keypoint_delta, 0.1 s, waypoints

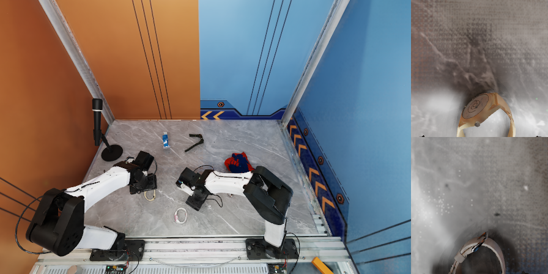R -34 834 331, -17 98 10, 50 0 87, 63. L -271 800 380, -4 97 22, 97 -1 24, 69. Camera 855, 1 75 66, 100 -1 0

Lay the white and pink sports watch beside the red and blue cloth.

R499470490500500496504500504 L462482513493498509499494519
